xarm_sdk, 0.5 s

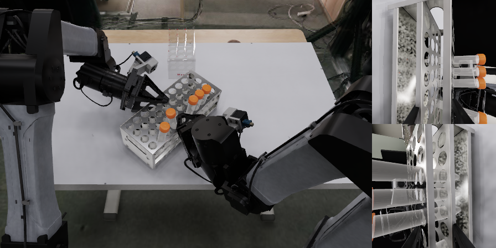R 297 -2 65, 85 38 -38, -28 -29 -91, 41. L 359 56 68, -21 -92 -33, -22 -28 93, 39. Camera -61 3 570, 58 -1 -82, -1 -100 0
right.set_servo_cartesian([296.9, -2.0, 65.1, -112.5, -8.3, -62.6])
right.set_gripper_position(368)
left.set_servo_cartesian([358.8, 56.0, 67.9, 109.5, -8.2, -15.7])
left.set_gripper_position(351)

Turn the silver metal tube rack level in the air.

right.set_servo_cartesian([296.5, -5.0, 56.7, -111.6, -9.1, -63.2])
right.set_gripper_position(340)
left.set_servo_cartesian([350.8, 50.0, 56.8, 109.7, -8.1, -17.9])
left.set_gripper_position(316)
